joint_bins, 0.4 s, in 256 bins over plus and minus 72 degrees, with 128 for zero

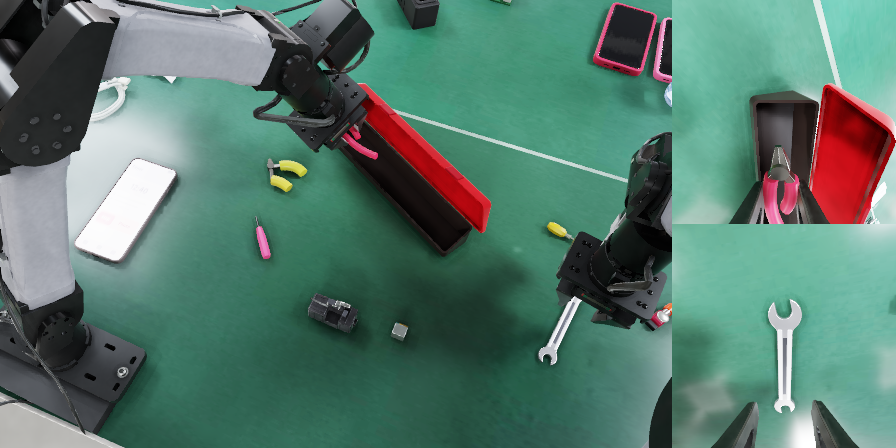R joints 2 98 65 -56 1 12, 292 -278 60, 0 0 -100, -17 -99 0, 40. L joints -26 111 77 -27 2 -89, 421 90 68, 41 -22 -88, 78 -41 47, 24. Camera -72 -96 696, 47 19 -86, 40 -92 2

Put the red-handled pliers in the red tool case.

128 130 121 140 128 128 110 128 135 133 129 128 129 0
